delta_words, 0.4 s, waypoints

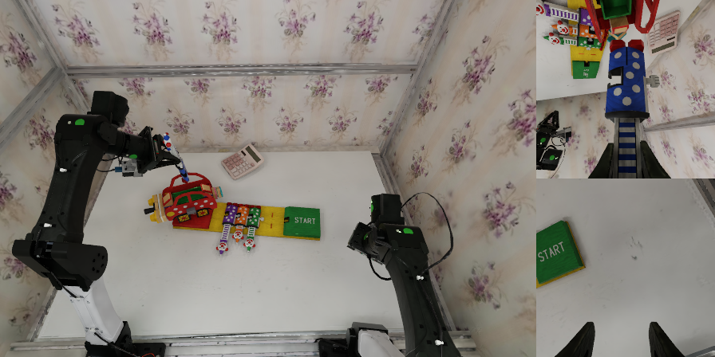R 268 716 368, 5 91 42, 88 16 -45, 50. L -242 543 530, 61 69 39, -30 -25 92, 22. Camera 878, 1 76 65, 100 -1 0

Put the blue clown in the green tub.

R right 0 tipaway 0 open 1 L right 4 down 16 away 13 tipnear 4 tipright 2 close 22
